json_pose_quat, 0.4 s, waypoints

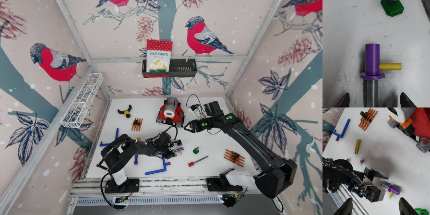R 261 -98 250, 25 67 -70, 50 -71 -50, 56. L 206 -21 23, 13 -63 -77, -98 -22 1, 60. Camera -124 54 897, 64 1 -77, -1 -100 -2
{"right": {"position": [0.261, -0.098, 0.250], "rotation": [0.322, -0.900, -0.203, -0.211], "gripper": 0.056}, "left": {"position": [0.206, -0.021, 0.023], "rotation": [0.216, 0.734, -0.587, 0.264], "gripper": 0.060}}

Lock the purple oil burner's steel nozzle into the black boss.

{"right": {"position": [0.260, -0.098, 0.249], "rotation": [0.322, -0.901, -0.202, -0.210]}, "left": {"position": [0.211, -0.033, 0.016], "rotation": [0.219, 0.731, -0.584, 0.277]}}
